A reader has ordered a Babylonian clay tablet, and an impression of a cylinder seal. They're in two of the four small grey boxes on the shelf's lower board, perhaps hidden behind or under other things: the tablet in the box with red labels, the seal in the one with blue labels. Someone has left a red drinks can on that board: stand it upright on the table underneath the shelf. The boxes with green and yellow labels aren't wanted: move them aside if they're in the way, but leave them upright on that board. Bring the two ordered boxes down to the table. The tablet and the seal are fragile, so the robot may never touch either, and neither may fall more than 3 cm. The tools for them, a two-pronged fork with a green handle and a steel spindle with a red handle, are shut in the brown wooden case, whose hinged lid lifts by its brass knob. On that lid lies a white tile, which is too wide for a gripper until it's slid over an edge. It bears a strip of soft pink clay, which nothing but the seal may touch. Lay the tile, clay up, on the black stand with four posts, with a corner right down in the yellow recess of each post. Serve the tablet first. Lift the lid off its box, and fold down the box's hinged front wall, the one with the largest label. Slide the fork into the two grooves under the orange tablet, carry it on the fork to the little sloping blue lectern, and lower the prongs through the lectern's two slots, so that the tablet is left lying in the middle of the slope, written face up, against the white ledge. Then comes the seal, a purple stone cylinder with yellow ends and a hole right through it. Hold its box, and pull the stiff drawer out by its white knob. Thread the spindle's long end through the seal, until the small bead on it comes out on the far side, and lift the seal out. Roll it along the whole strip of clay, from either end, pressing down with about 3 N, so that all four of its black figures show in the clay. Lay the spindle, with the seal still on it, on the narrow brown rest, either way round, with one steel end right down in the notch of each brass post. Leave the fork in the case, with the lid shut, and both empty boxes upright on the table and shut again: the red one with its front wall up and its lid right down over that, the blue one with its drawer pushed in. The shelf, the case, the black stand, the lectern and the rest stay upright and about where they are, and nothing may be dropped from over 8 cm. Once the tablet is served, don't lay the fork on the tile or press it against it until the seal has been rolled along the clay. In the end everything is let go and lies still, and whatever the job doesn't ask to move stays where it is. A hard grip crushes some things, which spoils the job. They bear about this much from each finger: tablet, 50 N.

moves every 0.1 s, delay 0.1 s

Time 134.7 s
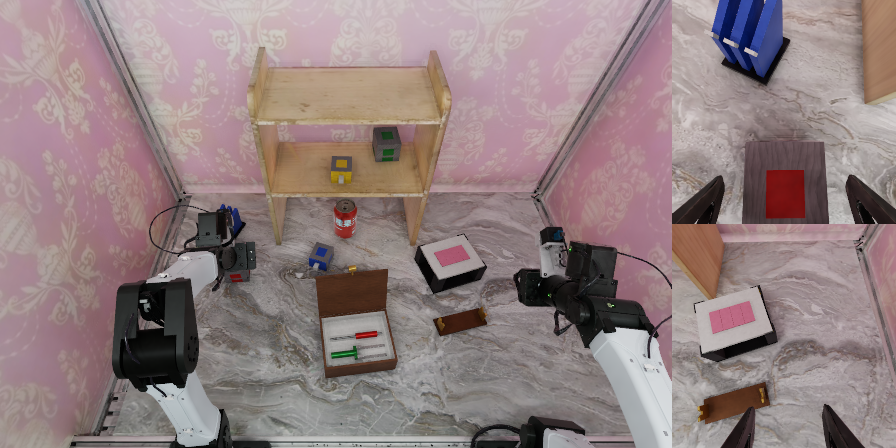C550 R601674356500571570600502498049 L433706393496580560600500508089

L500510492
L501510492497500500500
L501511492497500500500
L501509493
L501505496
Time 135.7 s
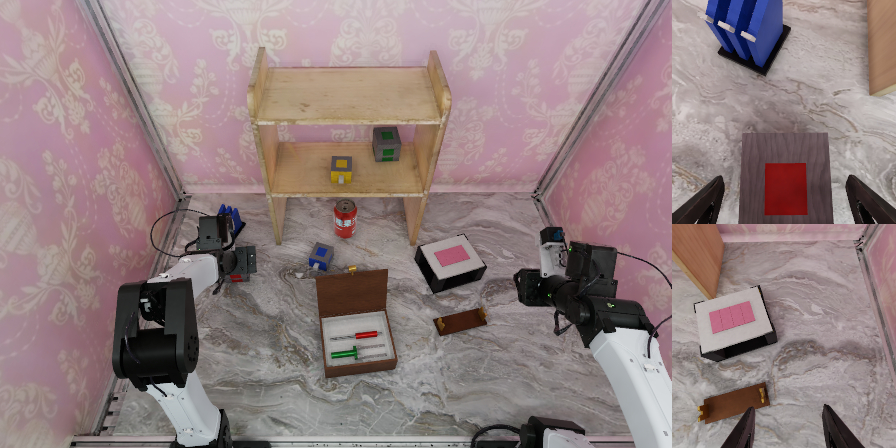C550 R601674356500571570600502498049 L433708391496581558600500507082

L500501499500500500483
L500500500
hold
hold
L500500499499500500506
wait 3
L500496499
L500492499
L500488499
L500483500
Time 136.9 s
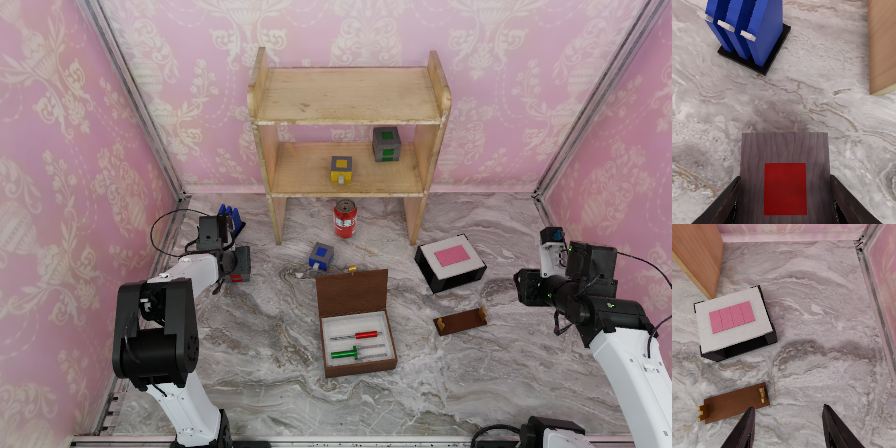C550 R601674356500571570600502498049 L433708391496582557600500507061

L500479500
L500476501
L500477502503500500500
L500478503504500500500
L500478504505500500500
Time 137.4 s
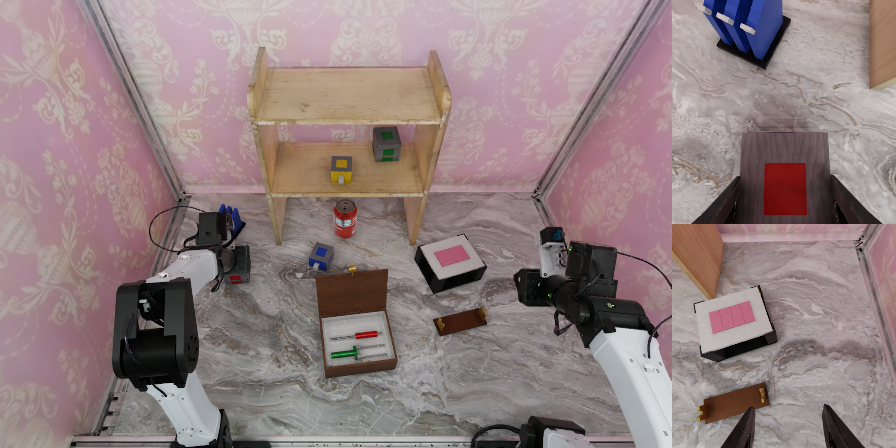C550 R601674356500571570600502498049 L434708390496584554600500507061

L500479505505499500500
L499479505505499500500
L499481505505499500500
L500487505504500500500
L500495503
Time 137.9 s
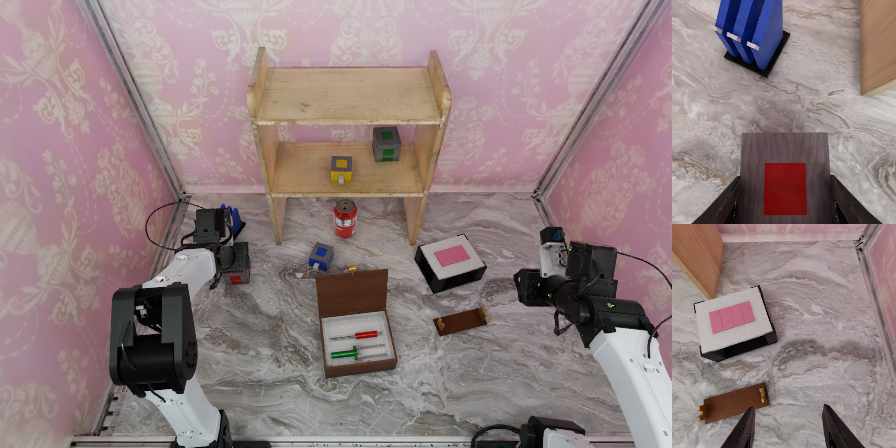C550 R601674356500571570600502498049 L433702391496582558600500507061

hold
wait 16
L511497501
L522492501
L535492502
L545496500
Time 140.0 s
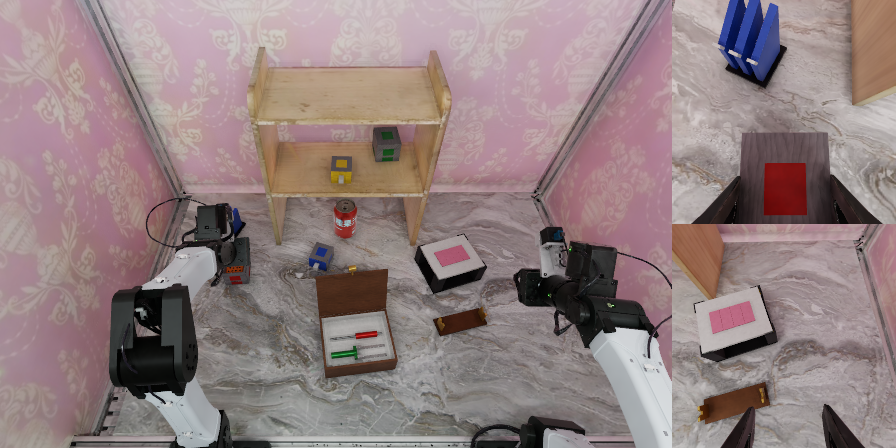C550 R601674356500571570600502498049 L436700393496580559600499507061

L535500497498498500500
L529512497497496500500
L527522498497496500500
L519521498498496500500
L520524500
